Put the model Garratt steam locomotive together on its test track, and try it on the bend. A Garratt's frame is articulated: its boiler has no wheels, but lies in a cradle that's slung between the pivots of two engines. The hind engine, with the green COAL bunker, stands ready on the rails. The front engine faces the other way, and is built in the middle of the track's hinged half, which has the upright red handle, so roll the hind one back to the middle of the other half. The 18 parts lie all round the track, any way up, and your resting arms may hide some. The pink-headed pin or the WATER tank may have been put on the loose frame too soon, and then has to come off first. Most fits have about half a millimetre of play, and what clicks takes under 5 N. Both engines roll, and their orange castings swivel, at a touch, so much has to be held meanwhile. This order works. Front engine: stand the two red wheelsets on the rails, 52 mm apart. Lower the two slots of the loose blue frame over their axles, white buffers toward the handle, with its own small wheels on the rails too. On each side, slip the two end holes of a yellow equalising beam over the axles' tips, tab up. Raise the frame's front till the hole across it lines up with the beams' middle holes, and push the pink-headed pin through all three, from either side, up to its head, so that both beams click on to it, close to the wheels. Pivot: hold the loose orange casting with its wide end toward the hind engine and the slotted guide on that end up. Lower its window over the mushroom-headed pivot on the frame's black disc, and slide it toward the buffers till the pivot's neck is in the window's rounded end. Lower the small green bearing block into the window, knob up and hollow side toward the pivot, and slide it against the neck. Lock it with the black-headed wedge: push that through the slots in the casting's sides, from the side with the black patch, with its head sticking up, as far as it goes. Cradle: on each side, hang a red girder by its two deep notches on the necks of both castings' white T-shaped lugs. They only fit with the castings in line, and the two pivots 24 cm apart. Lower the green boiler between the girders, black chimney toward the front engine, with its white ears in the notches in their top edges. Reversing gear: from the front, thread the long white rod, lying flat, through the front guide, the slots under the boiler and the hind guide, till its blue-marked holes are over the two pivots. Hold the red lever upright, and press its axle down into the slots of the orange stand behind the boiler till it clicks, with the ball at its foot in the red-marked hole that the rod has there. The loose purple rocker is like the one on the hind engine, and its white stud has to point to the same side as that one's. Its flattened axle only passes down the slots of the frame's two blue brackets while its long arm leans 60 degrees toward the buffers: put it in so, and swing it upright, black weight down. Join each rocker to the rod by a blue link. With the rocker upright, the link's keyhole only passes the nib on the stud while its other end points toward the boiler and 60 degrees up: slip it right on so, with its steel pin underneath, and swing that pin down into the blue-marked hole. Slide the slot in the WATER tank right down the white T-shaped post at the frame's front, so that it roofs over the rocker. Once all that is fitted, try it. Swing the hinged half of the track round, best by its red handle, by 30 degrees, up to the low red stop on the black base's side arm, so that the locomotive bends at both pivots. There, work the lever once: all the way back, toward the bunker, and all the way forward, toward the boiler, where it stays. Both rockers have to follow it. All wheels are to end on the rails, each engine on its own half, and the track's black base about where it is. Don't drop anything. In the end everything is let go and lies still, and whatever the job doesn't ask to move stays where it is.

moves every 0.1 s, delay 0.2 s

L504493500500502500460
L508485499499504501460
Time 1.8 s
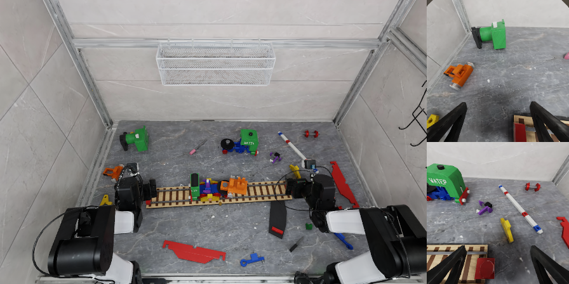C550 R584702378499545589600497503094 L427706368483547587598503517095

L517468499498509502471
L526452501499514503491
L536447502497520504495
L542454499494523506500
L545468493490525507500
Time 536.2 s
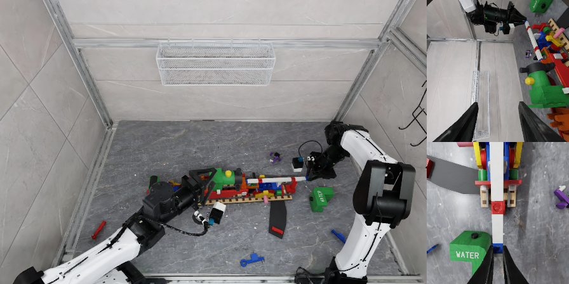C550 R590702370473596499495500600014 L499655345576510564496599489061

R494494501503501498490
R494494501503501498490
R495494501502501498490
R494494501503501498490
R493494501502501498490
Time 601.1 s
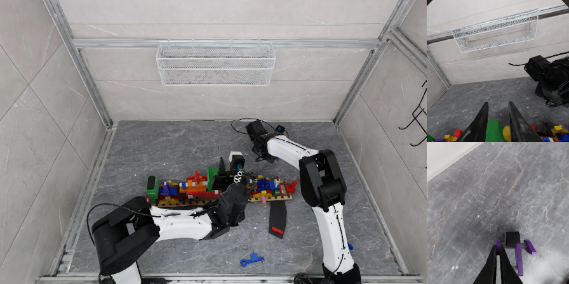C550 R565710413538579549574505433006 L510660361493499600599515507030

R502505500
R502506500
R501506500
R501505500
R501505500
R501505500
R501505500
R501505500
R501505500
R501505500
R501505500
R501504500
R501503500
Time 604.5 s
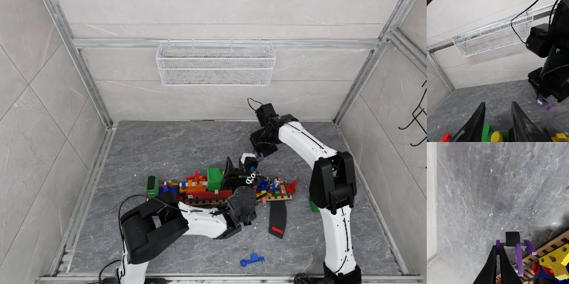C550 R545700404481594527544533417006 L517663364489493599597523512040

R467455476488501529495
R467456475487501530495
R466458474485502530495
R465458473484501530495
R465457473483501531495
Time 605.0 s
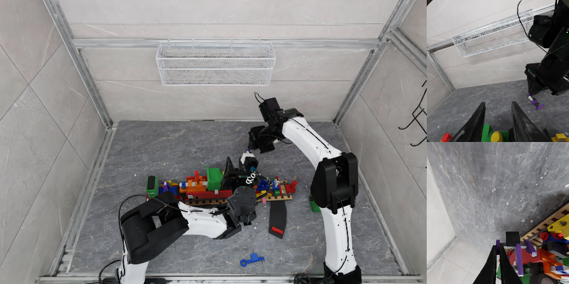C550 R536692399458589517530531410006 L517663364489493599597522512040

R465458473482500531495
R466460473481500530495
R467461473481499529495
R468464474481498527495
R472469476483497524495
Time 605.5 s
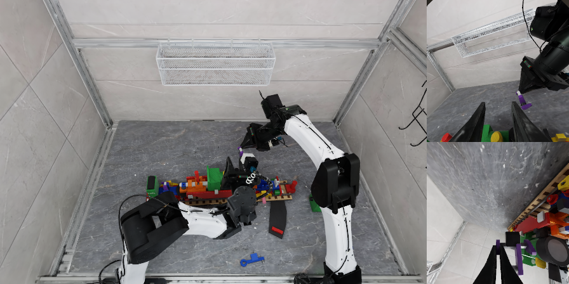C550 R527683394436577506517522404006 L517663364489493599597522512040

R474471478484497521495
R477475479485496519495
R479478480486496518495
R481479480487496517495
R482480481488496516495
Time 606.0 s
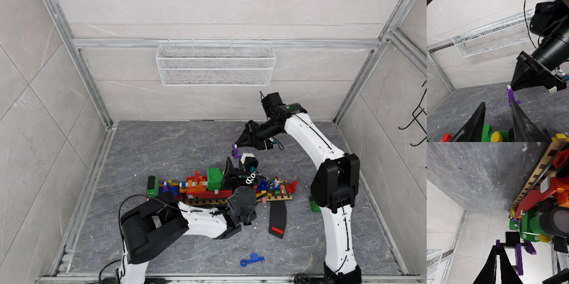C550 R521677391425566499512512401006 L517663364489493599597522512040

R482481482489496515495
R482481482489495515495
R484483483491495514495
R486485484492495512495
R487487486494495511495
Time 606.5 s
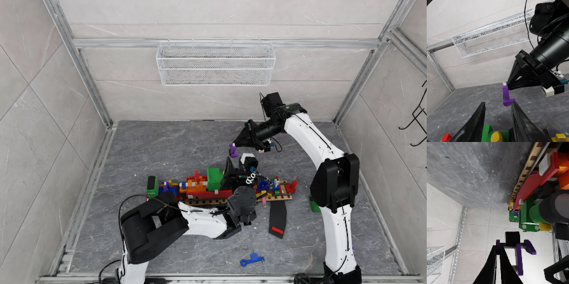C550 R518675389420560495510505401006 L517663364489493599597522512040

R488488486494495510495
R488488486495495510495
R489489486495495509495
R490490487495495508495
R492492489496496507495
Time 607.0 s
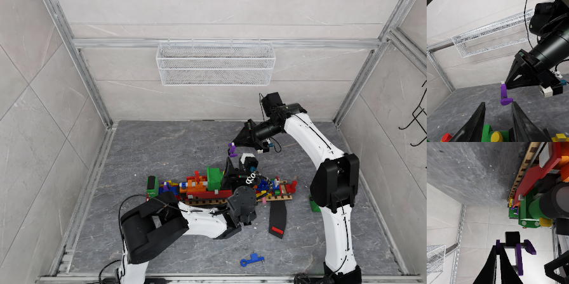C550 R517673388418557493510503401006 L517663364489493599597522512040

R495494491497497505495
R498496494497498503495
R499497496
R500498498
hold
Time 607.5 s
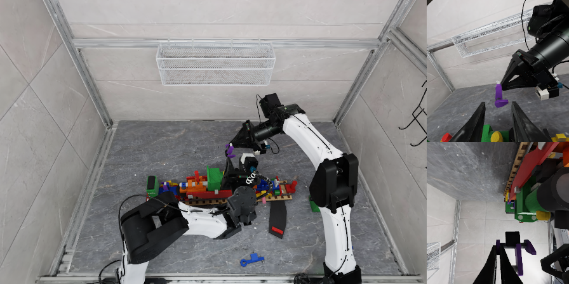C550 R515672385415552489514500401006 L517663364489493599597522512040

hold
hold
R500498502
R500498502
R500499502
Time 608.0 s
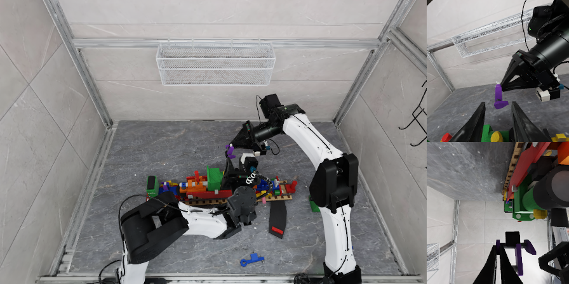C550 R515671385415551488514499401006 L517663364489493599597522512040

hold
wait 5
L500501503
L501502507499501500500
L501501514
L502500519
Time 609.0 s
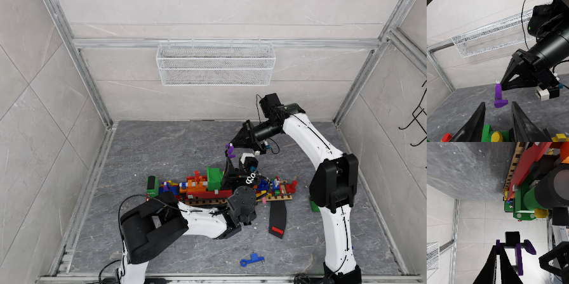C550 R515671385415551488514500401006 L517663364489493599597523512040

L501497518
L503495517501502497500
L505497514500502498500
L505497514500502498500
L505498511
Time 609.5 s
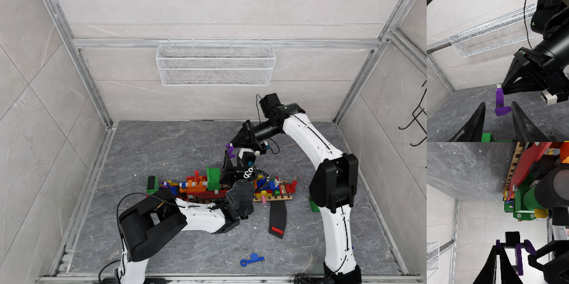C550 R515671385415551488514500401006 L515663369490494599596524511040

L505498510
L505499510
L504498512
L504499511
L503500510501500498500
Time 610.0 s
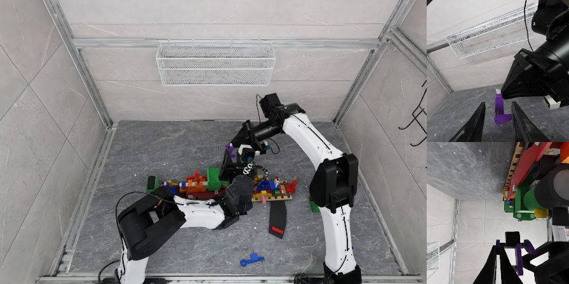C550 R515671385415551488514500401006 L515662372490494599596524511040

L503500508501499498500
L504501507
L504501506
L504503505
L504504505
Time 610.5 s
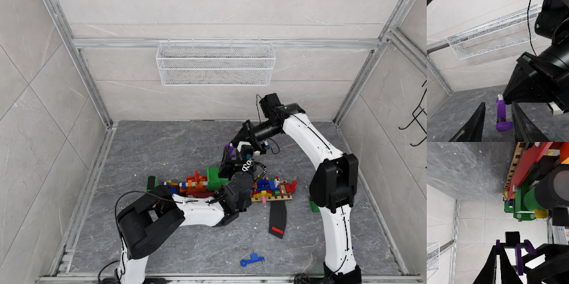C550 R515671385415552488514500401006 L515661373490494599597523511040

L504504505
L503504505
L502504503
hold
hold
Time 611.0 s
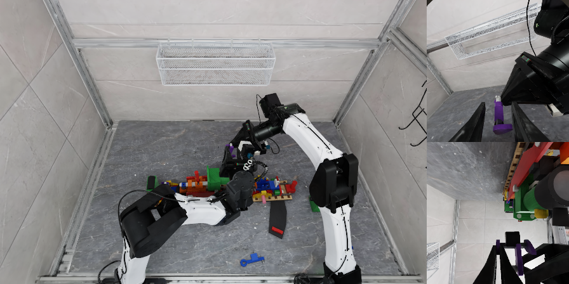C550 R515671385415552488514500401006 L515662374489494599596524512040

L500498500
hold
hold
L501500499500501499469
L501500499500501500469
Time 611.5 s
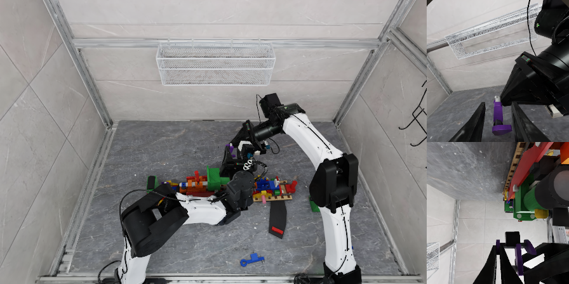C550 R515671385415552488514500401006 L516662375489494599597522512040

L501500499500501500484
hold
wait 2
R500500500500500501514 L501500499500501500505
R501500500500500501509
R501500500500500500506
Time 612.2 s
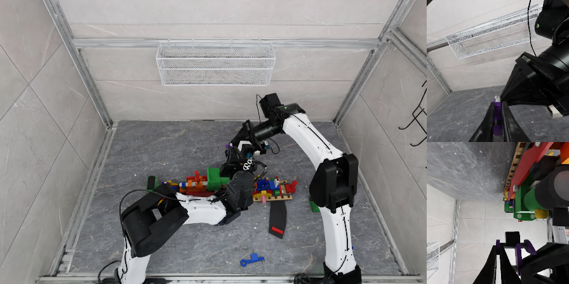C550 R515671385415552488514500401007 L516662375489494599597522512012

hold
hold
hold
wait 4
R503499499 L499501500500499500490
R506497500
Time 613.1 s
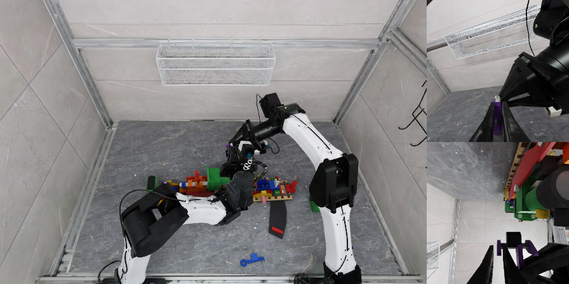C550 R515671386415552488514501401014 L516662375490493599597522511012

R512493501
R518489502
R526489503501501500500 L501500499500500501490
R531491501501501498500 L503500499500500502490
R533498497504499494500 L512499498499500507490
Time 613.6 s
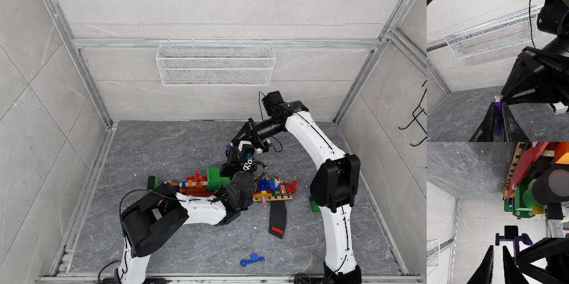C550 R519668386415552489514503401014 L516662375490493599597522511012

R533501493509497490500 L520499498498499512490
R535509491513495485500 L534502497497500518490
R538512488516494481500 L545506495497500524490
R541510486517493479500 L544512493496500526490
R542507486519492478500 L539516493496499526490
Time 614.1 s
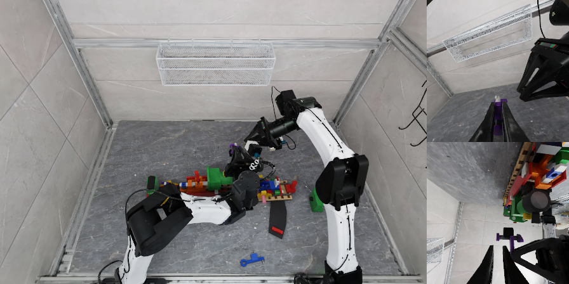C550 R531671386421561491518508402014 L523662374491494599594532511012

R542506488519491478500 L536519492496499527490
R542508488517491477500 L537520491496499527490
R533507491513493482500 L530516492497499522490
R532508491511492482500 L529519490497499522490
R534508491511492481500 L529522489497499522490
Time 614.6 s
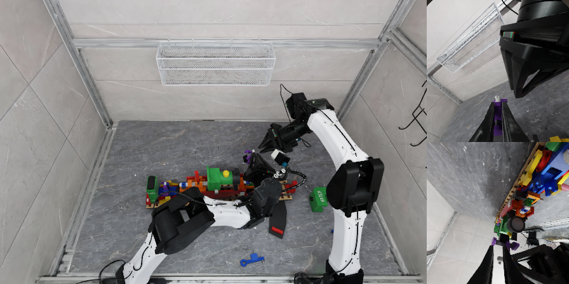C550 R545675382438578497531522407014 L538669371494496600581558507012

R531506491510493483500 L526519490498499519490
R532504490509492483500 L527524488498500520490
R531502492509492483500 L525525488498500520490
R530503492509492484500 L524523489498499518490
R525503492506494487500 L518516491499499513490
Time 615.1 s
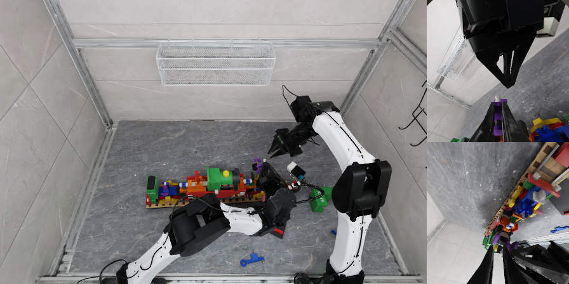C550 R554679381452588500545524414014 L548677367495498600566575505012

R524502493506494488500 L513513492499499510490
R523500495506495488500 L510511494499499509490
R522500494505495489500 L510512495500499507490
R520499494505496490500 L511512495500499507490
R519498495505496491500 L510511495500500505490
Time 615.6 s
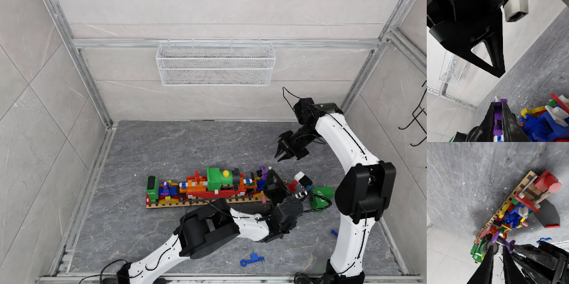C550 R561682379463593500554522419014 L552683365496498600556582504012

R517498495504497491500 L509508495500500504490
R516497496505497492500 L508504496
R516497495504498492500 L507503497
R517497495504498492500 L506504497
R515496498504499493500 L505503497
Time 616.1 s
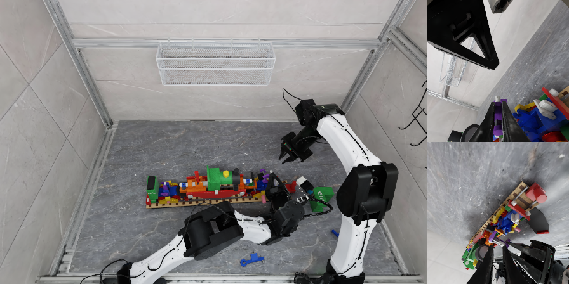C550 R565684378469595500560520423014 L554687364496499600552586503012

R512496498504499495500 L506502497
R510495498504500496500 L506500497
R508495498503500496500 L506500497
R508494499503501497500 L505500497
R507493499503501497500 L505500497
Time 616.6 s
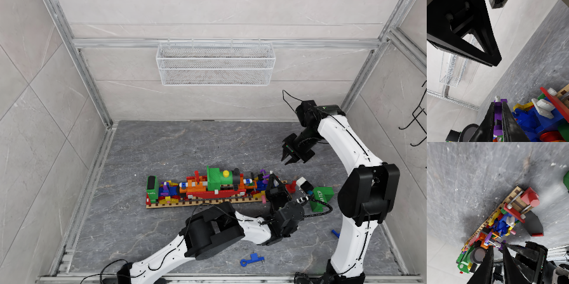C550 R566684377472596500563518424014 L554688364496499600551586503012

R506494499503501498500 L504500498
R504496500502501498500 L503500499
R502500500
R501502501
R500503501
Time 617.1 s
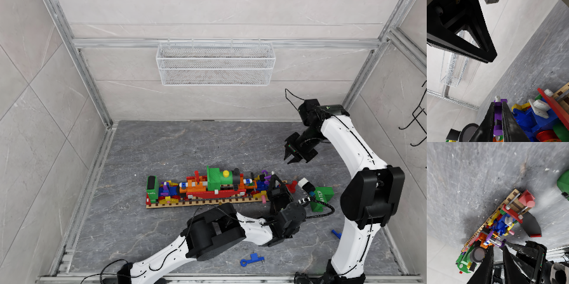C550 R568682377475597504563519424014 L555688363496498600552585504012

R499502500
R499502500
R499502500
R499502500
R499502500
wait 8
L500503500
L500505499
L501508499
L501508499
